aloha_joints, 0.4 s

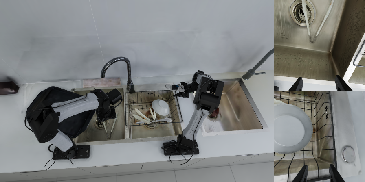R joints -21 116 73 -50 -41 -116, 363 -330 47, 20 62 -76, 97 -2 24, 36. L joints -50 91 62 -63 0 -63, 170 110 87, -1 2 -100, 23 -97 -2, 53. Camera -187 -38 942, 54 -3 -84, -4 -100 1
[-0.870, 1.580, 1.082, -1.093, 0.006, -1.101, 0.56, -0.366, 2.021, 1.280, -0.880, -0.708, -2.029, 0.38]

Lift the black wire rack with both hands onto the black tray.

[-0.968, 1.735, 1.244, -1.088, 0.007, -1.140, 0.57, -0.366, 2.021, 1.280, -0.880, -0.708, -2.029, 0.37]
